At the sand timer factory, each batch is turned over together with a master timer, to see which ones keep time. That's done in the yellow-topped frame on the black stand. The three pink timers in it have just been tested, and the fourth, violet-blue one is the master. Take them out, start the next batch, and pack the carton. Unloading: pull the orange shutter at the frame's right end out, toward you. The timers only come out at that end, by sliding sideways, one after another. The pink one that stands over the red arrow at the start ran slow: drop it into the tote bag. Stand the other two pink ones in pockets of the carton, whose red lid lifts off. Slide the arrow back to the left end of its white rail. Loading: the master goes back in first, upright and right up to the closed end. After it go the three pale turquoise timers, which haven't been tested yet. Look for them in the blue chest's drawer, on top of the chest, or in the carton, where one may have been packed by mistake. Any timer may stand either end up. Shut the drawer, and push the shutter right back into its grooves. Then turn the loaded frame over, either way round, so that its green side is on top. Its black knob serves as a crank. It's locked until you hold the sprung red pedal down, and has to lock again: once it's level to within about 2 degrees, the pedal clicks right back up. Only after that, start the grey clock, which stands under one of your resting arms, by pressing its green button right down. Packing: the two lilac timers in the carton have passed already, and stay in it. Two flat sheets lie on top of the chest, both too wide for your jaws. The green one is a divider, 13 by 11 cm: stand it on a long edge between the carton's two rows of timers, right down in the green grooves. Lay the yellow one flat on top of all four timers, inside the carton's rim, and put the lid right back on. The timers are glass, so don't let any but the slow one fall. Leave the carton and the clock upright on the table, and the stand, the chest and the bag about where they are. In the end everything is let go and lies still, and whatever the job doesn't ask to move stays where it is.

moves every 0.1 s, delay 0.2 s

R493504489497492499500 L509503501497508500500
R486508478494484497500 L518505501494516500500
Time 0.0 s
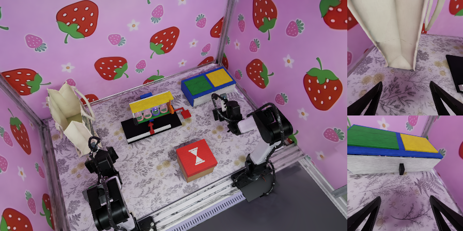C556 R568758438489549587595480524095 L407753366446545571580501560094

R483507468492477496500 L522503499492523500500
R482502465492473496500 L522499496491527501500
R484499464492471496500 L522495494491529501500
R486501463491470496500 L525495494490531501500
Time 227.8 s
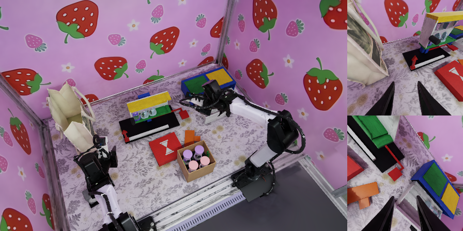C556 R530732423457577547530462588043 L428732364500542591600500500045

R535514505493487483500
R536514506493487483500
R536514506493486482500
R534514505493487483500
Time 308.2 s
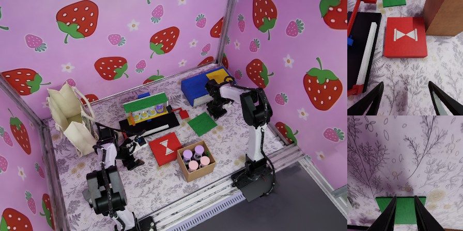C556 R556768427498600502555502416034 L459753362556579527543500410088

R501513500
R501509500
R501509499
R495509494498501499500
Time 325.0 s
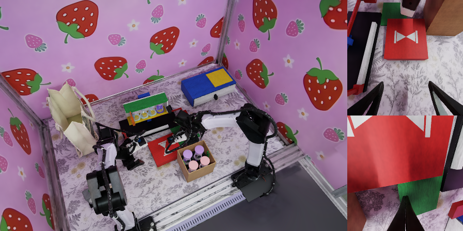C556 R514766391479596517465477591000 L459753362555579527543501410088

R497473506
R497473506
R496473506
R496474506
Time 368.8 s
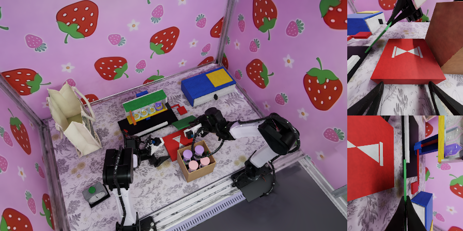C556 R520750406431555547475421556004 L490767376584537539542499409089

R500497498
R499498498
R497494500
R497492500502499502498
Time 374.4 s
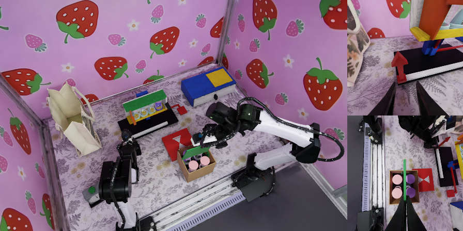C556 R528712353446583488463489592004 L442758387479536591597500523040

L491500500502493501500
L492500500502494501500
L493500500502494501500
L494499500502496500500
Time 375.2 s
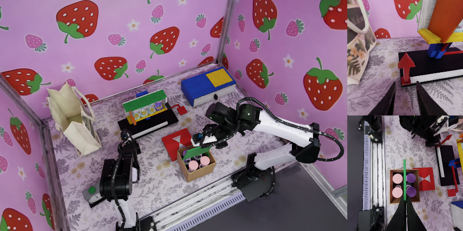C556 R529713353447584489463489592004 L440758388471534589595500531040

hold
L501502500
L501502500
hold
hold
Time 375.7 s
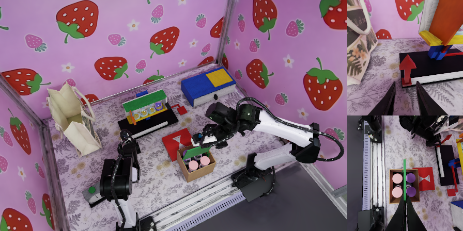C556 R529713354447584489463489592004 L439757388471534589595500531040

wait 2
R501508502498499500498
R502516505495499501498
R501514504496499501498
R498503502497498503498
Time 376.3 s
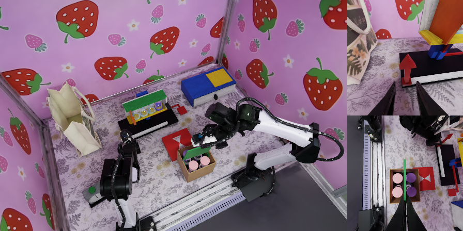C556 R529715354448585488463491593004 L439758388471534589595500531040

R505494502499497504498
R511493506499498503498
R514493506498498503498
R512495502
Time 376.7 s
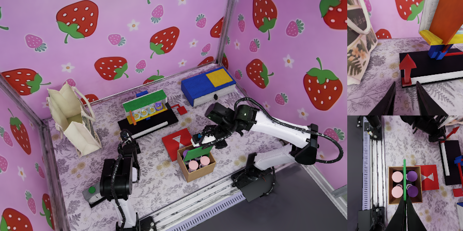C556 R530718355448584486464493593004 L439758388471534589595500531040

R511498499
R509499498
R509499499
R505501498501500494498
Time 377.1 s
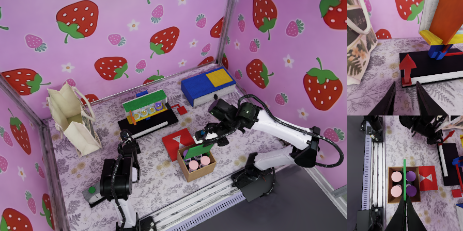C556 R531717357445582484462494592004 L439758388471534589595500531040

R501503497502501491498
R500502499502501491498
R499503500503502490498
R499503501503503491498
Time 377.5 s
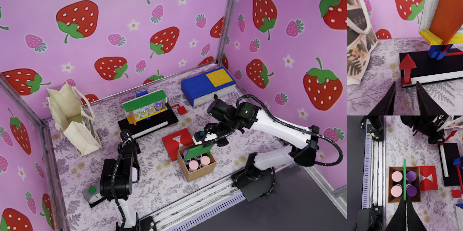C556 R530717356448584484461494592004 L439758388471534589595500531040

R497502500503503490498
R499502502502504492498
R501500503501504495498
R503499503501503497498
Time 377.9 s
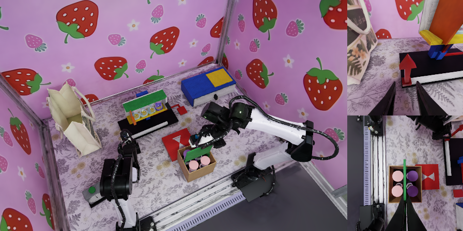C556 R529718355456588485460495591004 L439758388471534589595500531040

R500497502501502498498
R497496501500502498498
R497496501
R498496501
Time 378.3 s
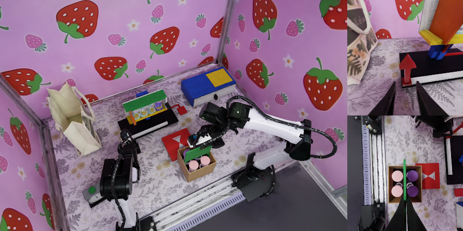C556 R528719355457589486461496592004 L439758388471534589595500531040

R500496501
R500496501
R500496501
R500496501
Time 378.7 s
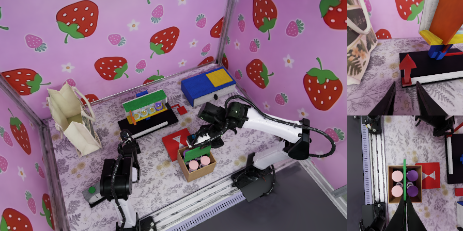C556 R528719355458590486461497592004 L439758388471534589595500531040

R500497501
hold
hold
hold
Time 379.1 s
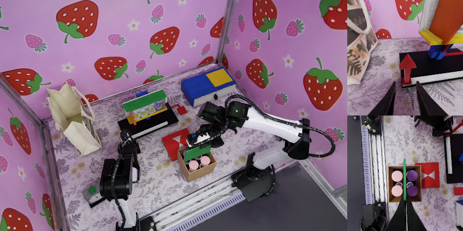C556 R528718355458590486462497592004 L439758388471534589595500531040

hold
R500501500
R499502500
R499503500
R500504500
R500505500
R500507500
R499509501
R499512501
R499511501
R500512500
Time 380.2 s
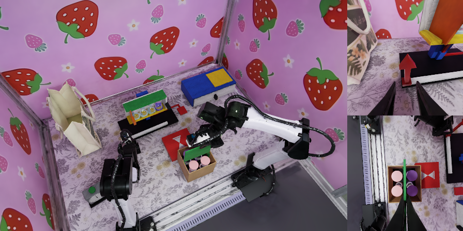C556 R528718355459590487462497593004 L439758388471534589595500531039

R500512501499499500498
R500511501
R500508501
R499506500
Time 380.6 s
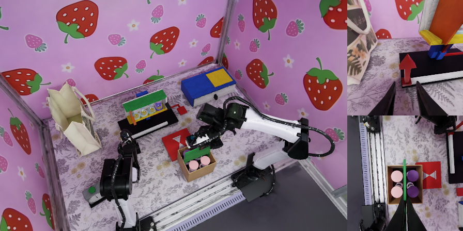C556 R528721355460590486462497593004 L439758388471534589595500531039

R500505500
R500505500
R500505500
R500504500
hold
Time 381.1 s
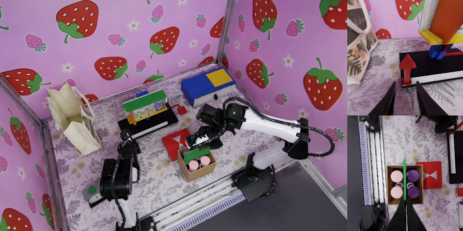C556 R528722355460590486462498592004 L439758388471534589595500531039

hold
hold
hold
hold
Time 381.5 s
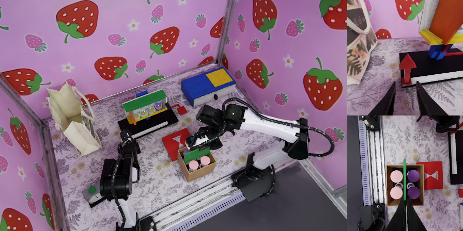C556 R528723355460590485461498592004 L439758388471534589595500531039

hold
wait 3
R495507501500500502498
R491515503500500503498
R490524504500500503498
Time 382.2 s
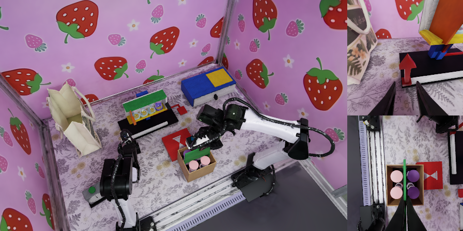C556 R528723355459590485461497592004 L439758388471534589595500531039

R489526505500500503498
R489528504500500504498
R489529504501500504498
R490529504501500504498
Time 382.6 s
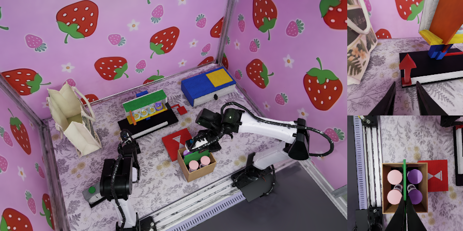C556 R527731356460590484462499592004 L439758388471534589595500531039

R490527503501500504498
R493525503501500503498
R495525502501500502498
R497517501500500501498
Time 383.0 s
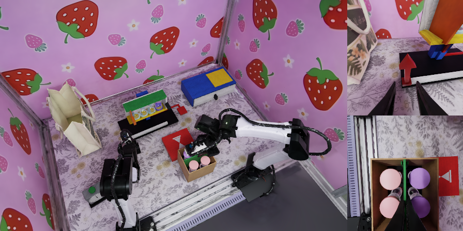C556 R527742356460590484462499592004 L439758388471534589595500531039

R499510500500500499498
R499506500
R499506500
R499506500500500499514
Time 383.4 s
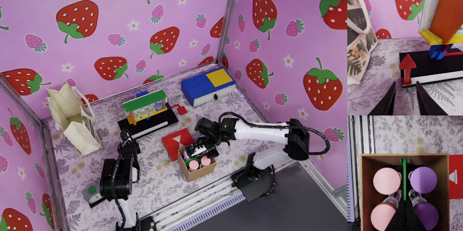C556 R527746356459590484462499592004 L439758388471534589595500531039

R499506500500500499507
R499505500
R499504500
R498502500
hold
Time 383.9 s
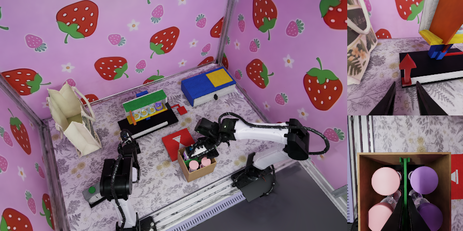C556 R527747356460590484462499592010 L439758388471534589595500531039

hold
R512486501498501497500
R526471501497501494500
R521454510498507499540
R509441517501513507540
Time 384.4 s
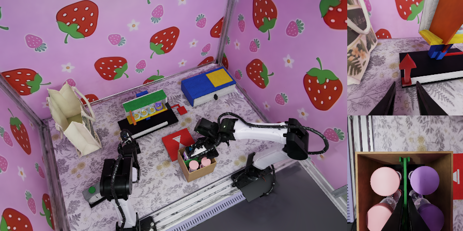C556 R529747356461591484462500593010 L439758388471534589595500531039

R498443526503517513540
R485440535504519519540
R475444543506518523540
R471451547508517524540
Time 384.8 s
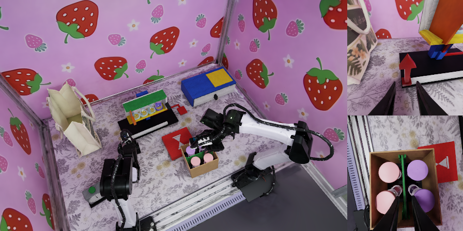C556 R534737362462592489475502597025 L439758388471534589595500531039

R468456548509515525540
R470461536508509522540
R468465539509509522540
R471473541508510521526
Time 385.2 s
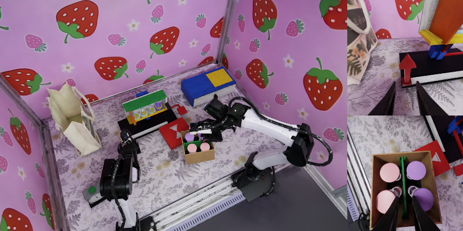C556 R532732374453588500494496600036 L439758388471534589595500531039

R478487545506513517507
R484493534504510512500
R486499532503512511500
R486502535503514512500
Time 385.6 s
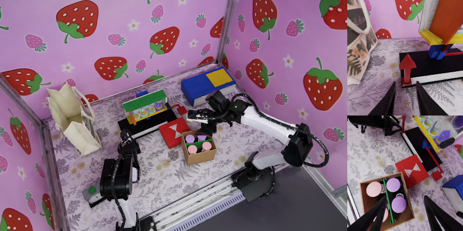C556 R525727387440579513506488599072 L439758388471534589595500531039

R488504537503516512500
R488508542504519513500
R488507545505521514500
R490502537505518513500
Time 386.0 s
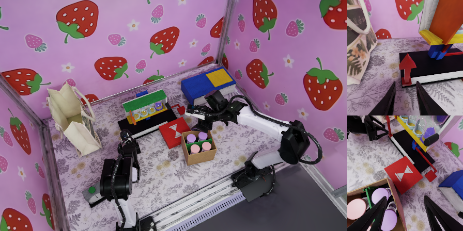C556 R522732396437574521520489597072 L439758388471534589595500531039

R490501539505520514500
R490501540506523515500
R491506543506527516500
R492508543506529517500
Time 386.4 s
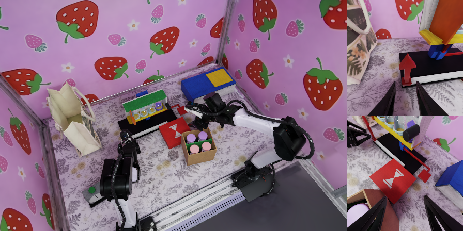C556 R521738405436569534537489592072 L439758388471534589595500531039

R492504541507529518500
R494506538507530518500
R495510532505530517500
R493504531507530519500
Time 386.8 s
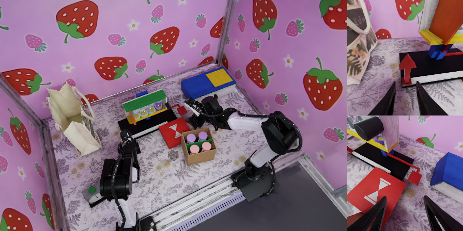C556 R520746415440561551560493579072 L439758388471534589595500531039

R491501529507527517500
R491500525507523515500
R492499521506518512500
R495496515505513509500
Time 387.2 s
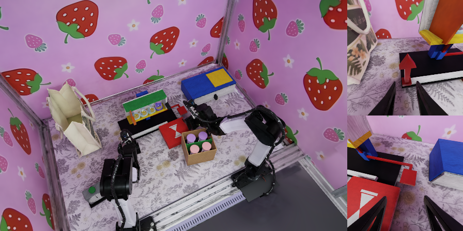C556 R518755421449556566578498562072 L439758388471534589595500531039

R500500500500500500500
R500500500500500500500
R502504494498497497500
R501504494498498497500
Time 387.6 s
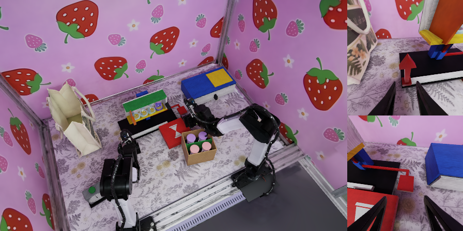C556 R517754424451550571582500557072 L439758388471534589595500531039

R502504495498499497500
R503504496498499498500
R509494495496495493500
R514485493493490489500
R525465493498483489492
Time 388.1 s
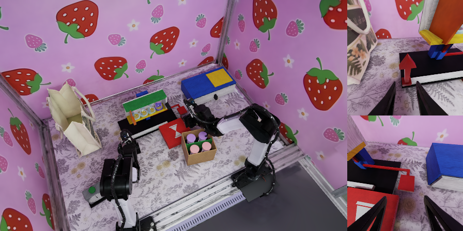C556 R517754424450552570581500558072 L439758388471534589595500531039

R531444497504477494492
R539439494508473496491
R540443489509469495500
R539453483509467495500
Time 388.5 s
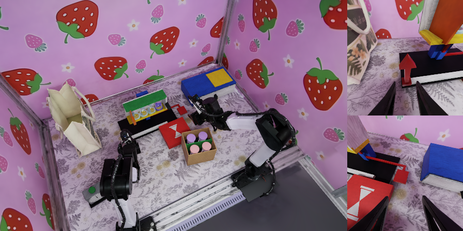C556 R527745423447558561573495568064 L439758388471534589595500531039

R537460480509465495500
R534472476508466495500
R531479473508466495500
R517485474507473497500
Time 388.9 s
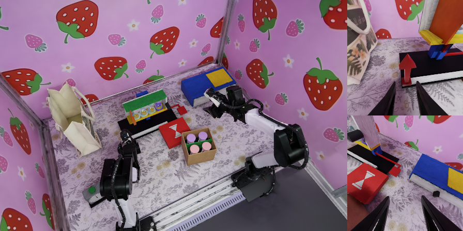C556 R544732423437557552555486582061 L439758388471534589595500531039

R514493473507474498500
R515498472507475498500
R517507471506474497500
R516515470505475497500
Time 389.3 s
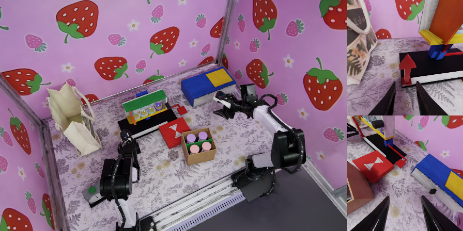C556 R553732417430560539534481592061 L439758388471534589595500531039

R506512474503479499500
R502516472501481500500
R500522470500482501500
R500528469498483501500
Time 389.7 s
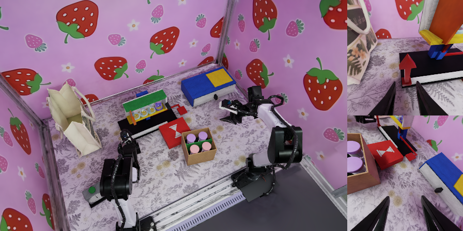C556 R559737410427563526515477596061 L439758388471534589595500531039

R498532466495484502500
R494530467495485503500
R492529467494486504500
R489527465492487506500
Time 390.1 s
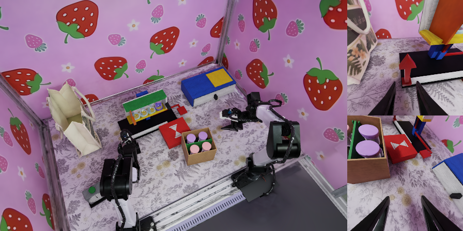C556 R560747402425565513500480598061 L439758388471534589595500531039

R487523466491488506500
R486518468491490507500
R487513473493492506500
R490506483495495506500
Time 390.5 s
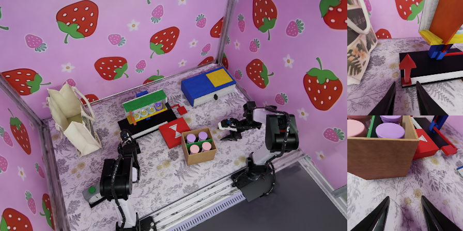C556 R558758392423564497488490599061 L439758388471534589595500531039

R490503485496496505500
R491502486495496505500
R491502484494496505500
R492501486494497505500
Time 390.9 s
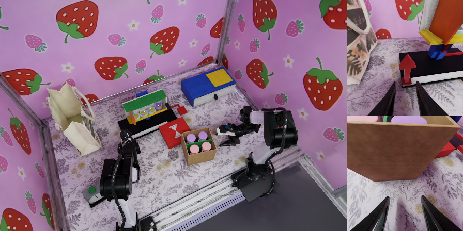C556 R556762386422562490483495598061 L439758388471534589595500531039

R492500487495497505500
R492499488495497505500
R492499488495497504500
R493499488495498504500
